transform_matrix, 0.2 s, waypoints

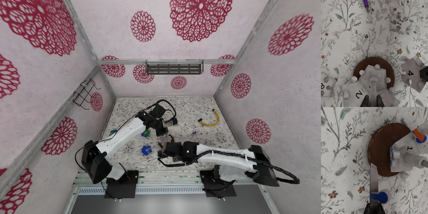R 141 -27 117, 40 14 -91, 90 10 41, 8. L 238 17 194, 9 -53 -84, -99 -16 0, 10. Camera -56 59 799, 64 0 -77, 0 -100 0
right matrix: -0.150 0.904 0.399 0.141 0.985 0.103 0.136 -0.027 0.082 0.414 -0.907 0.117; gripper: 0.008
left matrix: 0.138 -0.986 0.090 0.238 -0.832 -0.165 -0.530 0.017 0.537 -0.002 -0.843 0.194; gripper: 0.010

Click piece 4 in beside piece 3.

right matrix: -0.195 0.885 0.422 0.142 0.981 0.171 0.095 -0.020 0.012 0.433 -0.901 0.118; gripper: 0.000
left matrix: 0.168 -0.985 0.040 0.230 -0.860 -0.166 -0.482 0.024 0.481 0.047 -0.875 0.179; gripper: 0.000
